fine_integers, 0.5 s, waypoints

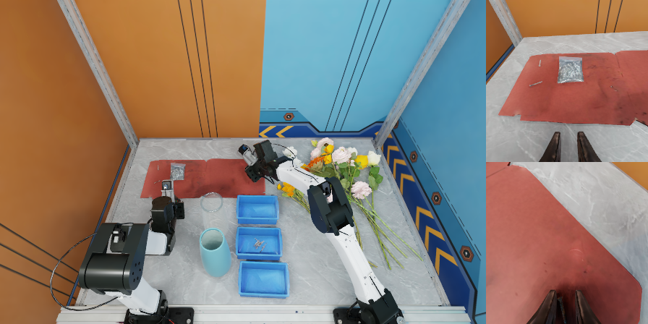R 558 37 18, 50 45 -74, 74 -67 9, 20. L 383 324 77, 90 14 -42, 12 -99 -9, 17. Camera -121 55 900, 63 1 -77, 0 -100 -1
55820,3730,1825,-24966,-11580,-10079,1986,38327,32368,7706,-25346,-781,-16076,1731

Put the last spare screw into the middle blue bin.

55522,3590,686,-25108,-11628,-9745,750,38339,32366,7726,-25347,-779,-16077,1826
